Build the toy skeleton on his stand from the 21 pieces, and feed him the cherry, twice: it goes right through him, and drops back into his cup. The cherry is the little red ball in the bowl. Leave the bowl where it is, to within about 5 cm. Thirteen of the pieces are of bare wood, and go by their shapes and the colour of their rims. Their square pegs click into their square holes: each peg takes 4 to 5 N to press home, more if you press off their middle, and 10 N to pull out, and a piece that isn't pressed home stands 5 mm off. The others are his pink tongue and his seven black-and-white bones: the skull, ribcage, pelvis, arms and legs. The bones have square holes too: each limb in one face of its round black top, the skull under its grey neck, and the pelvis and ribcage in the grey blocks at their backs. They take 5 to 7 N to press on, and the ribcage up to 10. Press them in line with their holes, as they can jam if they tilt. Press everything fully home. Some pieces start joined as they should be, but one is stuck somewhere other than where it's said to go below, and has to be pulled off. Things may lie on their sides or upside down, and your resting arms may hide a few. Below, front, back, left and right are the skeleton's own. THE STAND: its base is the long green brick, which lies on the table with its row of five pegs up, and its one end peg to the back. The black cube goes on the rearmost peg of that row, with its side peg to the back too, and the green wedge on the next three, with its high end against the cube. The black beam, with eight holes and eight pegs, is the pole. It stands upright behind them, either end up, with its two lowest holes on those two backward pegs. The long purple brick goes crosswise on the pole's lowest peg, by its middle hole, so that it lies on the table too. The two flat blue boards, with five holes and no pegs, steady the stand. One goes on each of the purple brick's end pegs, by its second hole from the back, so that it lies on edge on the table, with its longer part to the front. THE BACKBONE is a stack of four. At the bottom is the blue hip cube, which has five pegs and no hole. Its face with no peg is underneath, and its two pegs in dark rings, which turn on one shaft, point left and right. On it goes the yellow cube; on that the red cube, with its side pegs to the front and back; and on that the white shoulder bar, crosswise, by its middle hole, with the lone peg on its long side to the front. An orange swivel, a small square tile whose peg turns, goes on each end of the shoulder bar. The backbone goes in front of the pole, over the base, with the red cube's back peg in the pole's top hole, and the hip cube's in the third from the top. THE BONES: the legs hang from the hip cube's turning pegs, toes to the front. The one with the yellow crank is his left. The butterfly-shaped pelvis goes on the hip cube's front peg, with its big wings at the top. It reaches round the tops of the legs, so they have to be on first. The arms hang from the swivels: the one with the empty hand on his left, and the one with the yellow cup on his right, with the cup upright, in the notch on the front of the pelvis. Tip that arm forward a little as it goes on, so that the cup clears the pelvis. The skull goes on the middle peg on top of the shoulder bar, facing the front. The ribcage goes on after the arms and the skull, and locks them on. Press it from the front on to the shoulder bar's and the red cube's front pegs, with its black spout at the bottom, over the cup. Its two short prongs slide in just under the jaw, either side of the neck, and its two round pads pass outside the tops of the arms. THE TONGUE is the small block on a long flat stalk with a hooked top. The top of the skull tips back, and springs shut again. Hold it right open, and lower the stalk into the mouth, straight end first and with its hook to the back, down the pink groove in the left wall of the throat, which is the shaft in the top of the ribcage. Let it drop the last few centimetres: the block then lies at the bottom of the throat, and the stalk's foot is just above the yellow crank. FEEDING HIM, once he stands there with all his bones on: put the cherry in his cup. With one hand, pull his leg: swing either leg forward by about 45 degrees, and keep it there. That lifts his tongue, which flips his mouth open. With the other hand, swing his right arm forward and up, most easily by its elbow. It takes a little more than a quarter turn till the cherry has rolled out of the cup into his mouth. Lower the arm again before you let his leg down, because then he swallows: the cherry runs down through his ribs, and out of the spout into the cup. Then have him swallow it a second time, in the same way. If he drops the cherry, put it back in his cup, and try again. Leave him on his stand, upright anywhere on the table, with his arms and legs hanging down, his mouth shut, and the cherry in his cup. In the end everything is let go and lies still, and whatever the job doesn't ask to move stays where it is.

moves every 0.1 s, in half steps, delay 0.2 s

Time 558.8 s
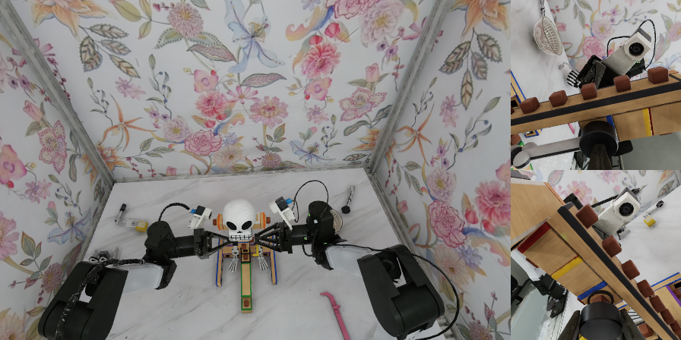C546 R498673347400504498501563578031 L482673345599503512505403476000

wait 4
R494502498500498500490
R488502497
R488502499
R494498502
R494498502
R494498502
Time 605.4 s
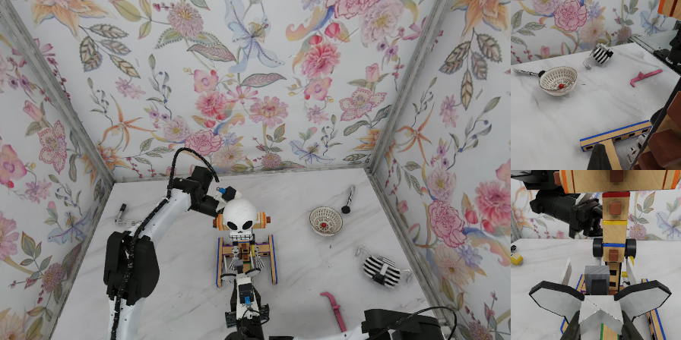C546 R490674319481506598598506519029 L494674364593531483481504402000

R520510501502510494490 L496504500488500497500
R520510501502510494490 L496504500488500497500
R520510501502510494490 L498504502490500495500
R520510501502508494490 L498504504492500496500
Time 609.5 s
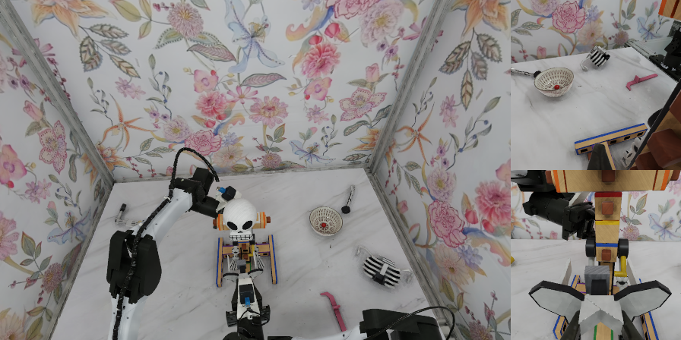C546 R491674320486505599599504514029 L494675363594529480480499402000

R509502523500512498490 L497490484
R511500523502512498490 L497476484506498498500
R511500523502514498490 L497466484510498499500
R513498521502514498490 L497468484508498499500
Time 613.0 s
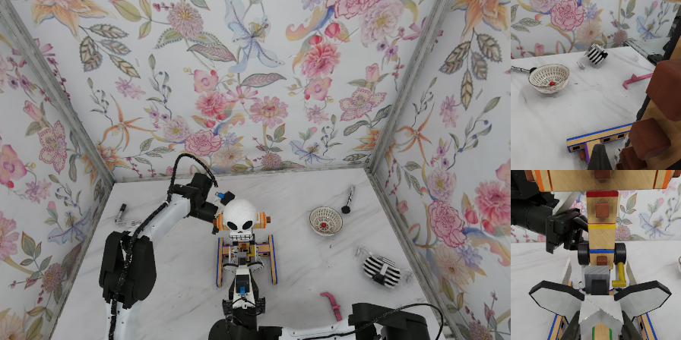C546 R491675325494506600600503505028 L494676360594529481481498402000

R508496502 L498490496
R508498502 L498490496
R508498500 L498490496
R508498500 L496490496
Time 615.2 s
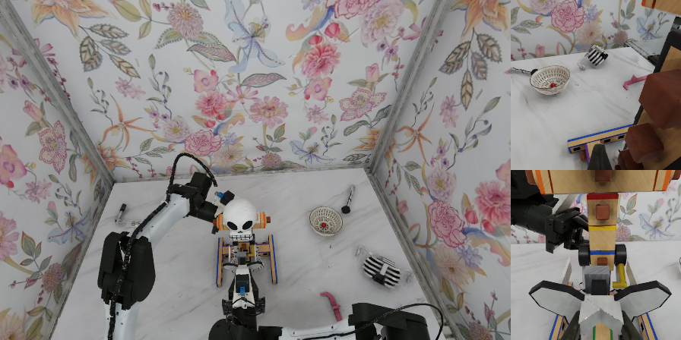C546 R491675325495505600600503505028 L493676360594528481481498402000

R504498500 L498494498
R504498500 L498494498
L498494498
R504498506 L498494498
R503498512 L498494496
R501498514 L498494496
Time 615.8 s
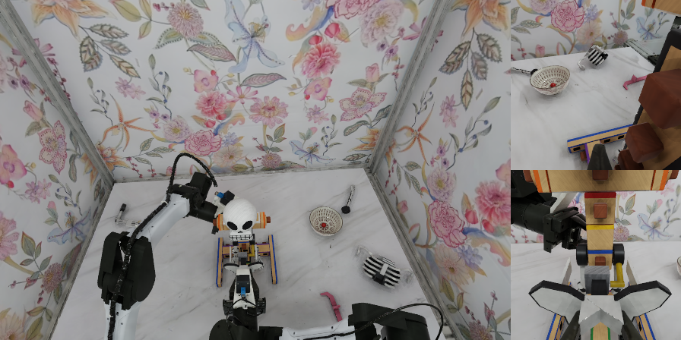C546 R492675325495505600600503505028 L493676360594528481481498402000

R499500516 L498496498
R495502516
R493504514
R493506510
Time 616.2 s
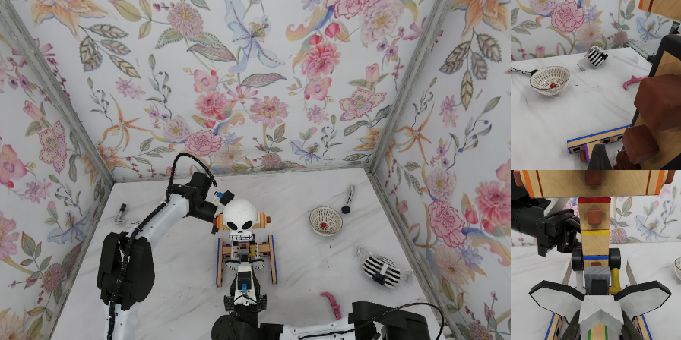C546 R492673328497504600600504503028 L493675360594528481481498402000

R496508506
R496510504
R496510504
R496510504
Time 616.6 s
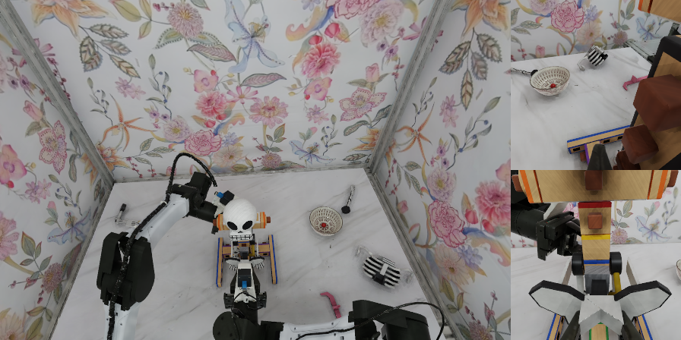C546 R492673328497504600600504503028 L493675360594528482481499402000

R496510504
R496510504 L500504500
R496510502
R496510502
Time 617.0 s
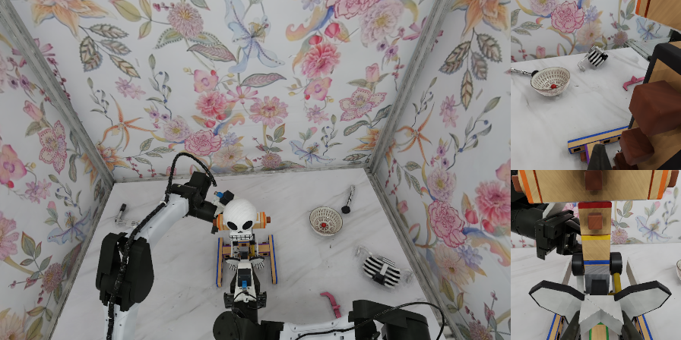C546 R492673329496504600600504504028 L493675360594529482481499402000

R496508500
R496506500
R496506500
R496506500
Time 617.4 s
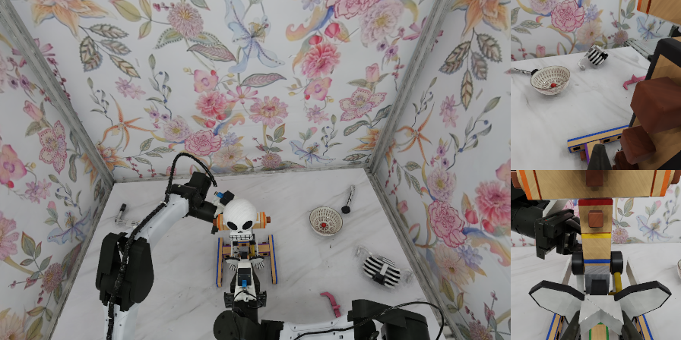C546 R492674329496504600600504504028 L493675360594529482482499402000

R496506500
R496506500
R496504500
R498504500
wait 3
R500500506500500498490
R499500510
R499500512
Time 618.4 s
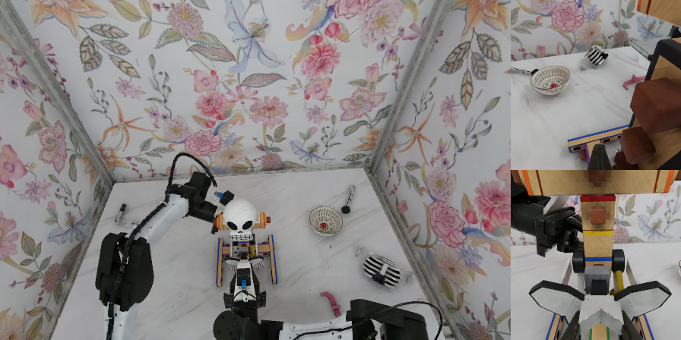C546 R492674329495505600600503504028 L493675360594529482482499402000

R498500506
hold
hold
hold
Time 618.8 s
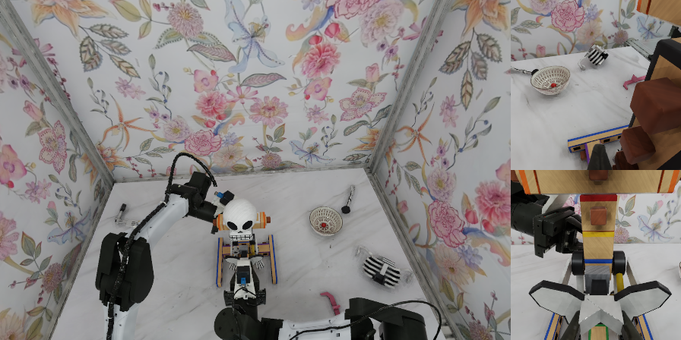C546 R492674330495505600600502504028 L493675360594529482482499402000

R500500502 L500500496
R502500504500502500490 L502498492496502500500
R502500506 L503498490
R504498506 L503498490
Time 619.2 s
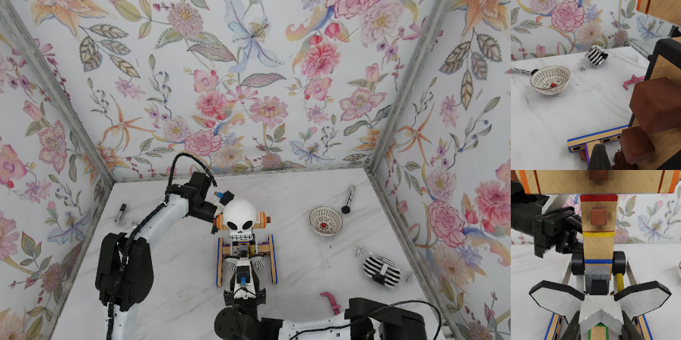C546 R492675330495505600600502504028 L493675359594529482482499402000

R504498506 L503496490
R504498506 L503498488
R504498506 L505498488
R504498506 L505498490
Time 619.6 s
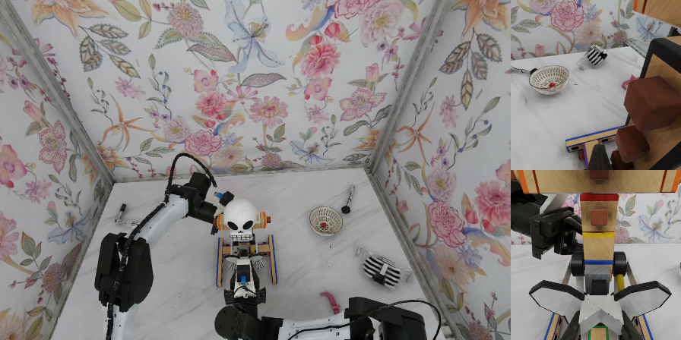C546 R492675331495505600600502505028 L493675358594529482481498402000

R504498506 L504498494
R504498504 L504498494
R505498508500506502490 L507498488494502498500
R509496511502506502490 L509498483490504497500
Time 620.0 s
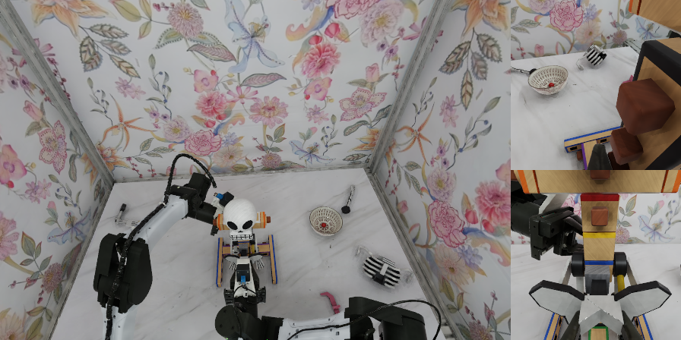C546 R492675331495505600600502505028 L493675358594529482482498402000

R511496515502508502490 L511496477488504497500
R513496517502510502490 L514496471486506497500
R515494517502510502490 L514494471484506497500
R515494519502510502490 L514494469484506497500
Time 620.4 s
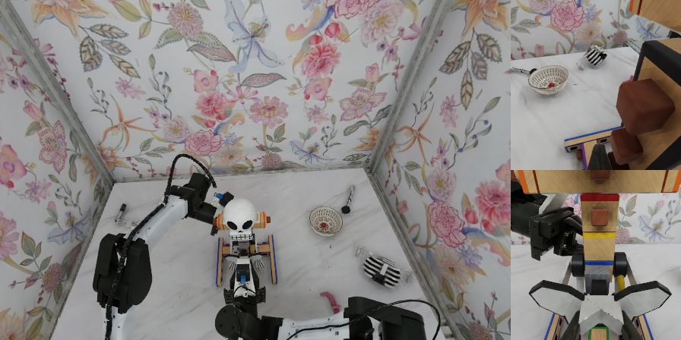C546 R492675331495505600600502505028 L493675358594529482482498402000

R515494517500510502490 L514494471484508497500
R513494515500508502490 L512494471484506497500
R510496507500506500490 L509496479488504497500
R508496504 L507496486492504498500
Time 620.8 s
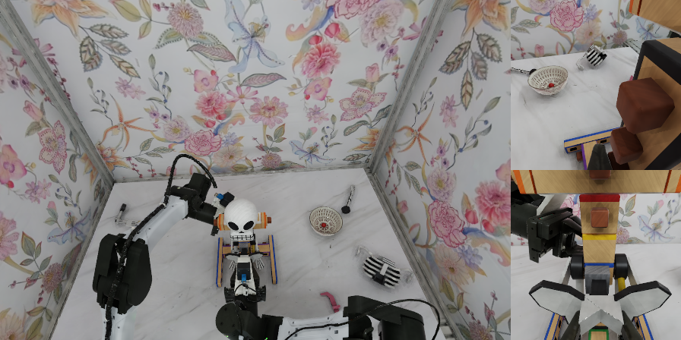C546 R492675332496505600600503504028 L493675358594529482482498402000

R506498500500504498490 L505498490496504498500
R502498498 L502498496498502498500
R502498496500502498490 L502498498500502498500
R500498494 L500498504502500498500
R499500492500500498490 L498500506502500500500
R499500492 L498500506
R500500494 L500500504
R500500494
R500500494
R500500494 L500500504
R500500494
R500500494
R500500494
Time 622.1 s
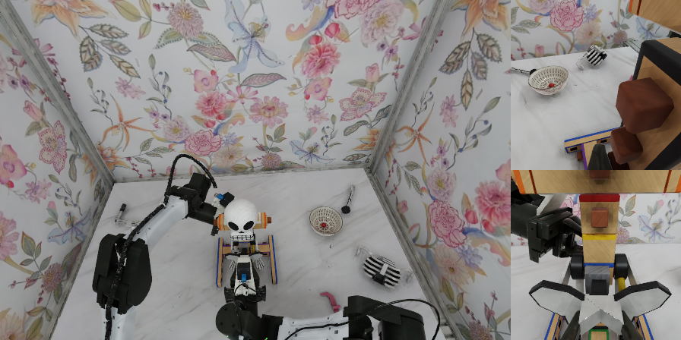C546 R492675332496505600600503504028 L493675358594529482482499402000

R500500496
hold
L502506502
L500508502
